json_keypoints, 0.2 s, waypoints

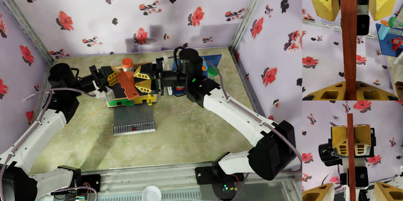R 272 11 347, 10 99 -8, -22 -6 -97, 38. L 315 81 336, 38 -92 -3, -21 -5 -98, 7. Camera -117 -19 841, 52 -2 -85, -7 -100 -2
{"right": {"points": [260.0, -108.4, 357.0, 278.6, 12.3, 375.0, 265.6, 8.8, 318.8]}, "left": {"points": [269.6, 191.4, 339.6, 312.5, 79.8, 322.5, 318.1, 81.2, 348.7]}}

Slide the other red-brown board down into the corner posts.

{"right": {"points": [259.2, -94.9, 357.7, 280.7, 25.3, 376.6, 268.4, 22.1, 319.2]}, "left": {"points": [269.6, 191.4, 339.5, 313.2, 80.0, 325.6, 317.4, 81.0, 345.1]}}
